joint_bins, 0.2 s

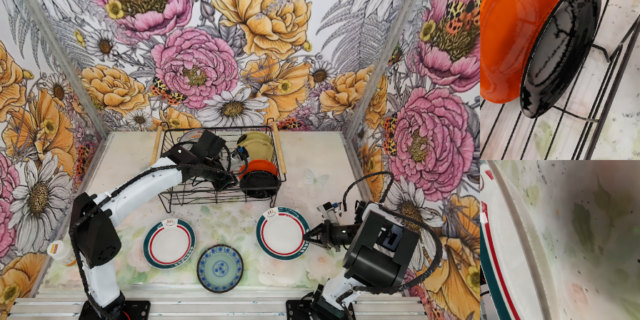R joints -34 92 46 -74 -50 -40, 200 -284 84, 16 81 -56, -6 -56 -83, 4. L joints -40 109 101 -46 12 19, 356 -45 190, 29 -53 -79, -89 -45 -2, 33. Camera -128 -66 882, 63 0 -77, 0 -100 0

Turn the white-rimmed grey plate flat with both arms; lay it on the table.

128 128 128 128 128 128 0 126 134 131 133 123 143 87
